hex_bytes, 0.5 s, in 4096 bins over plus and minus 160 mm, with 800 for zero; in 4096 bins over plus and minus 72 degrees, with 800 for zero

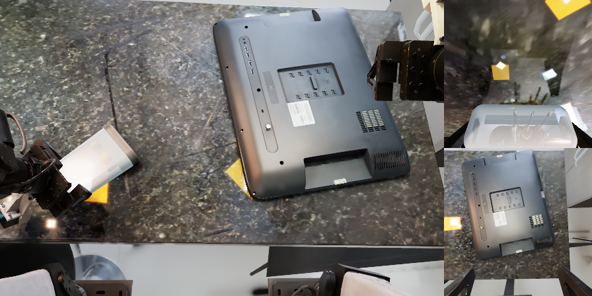R 267 394 274, 0 88 48, 100 0 -1, 95. L -263 690 223, 29 92 26, -67 0 74, 89. Camera 716, 4 92 39, 100 -5 0

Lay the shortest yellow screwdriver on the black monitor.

8008008008008008000006F795B72084A96C9487C8
